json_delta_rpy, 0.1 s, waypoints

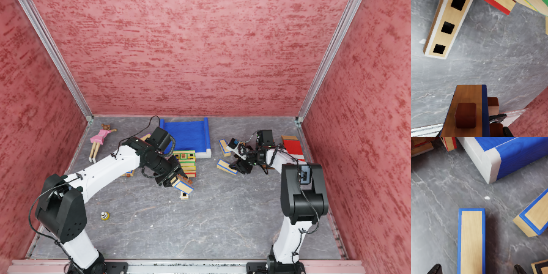R 415 -188 70, 34 63 -70, 89 -45 3, 56. L 283 28 142, -3 -55 -83, 53 -72 45, 42. Camera -126 -62 893, 64 0 -77, 0 -100 0

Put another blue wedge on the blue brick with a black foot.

{"right": {"position": {"x": -3.5, "y": 6.2, "z": -12.7}, "rotation": {"roll": -0.1, "pitch": 1.4, "yaw": 0.2}, "grip": 0.60}, "left": {"position": {"x": 0.8, "y": 0.0, "z": 0.1}, "rotation": {"roll": -0.1, "pitch": 0.1, "yaw": 0.0}, "grip": 0.00}}
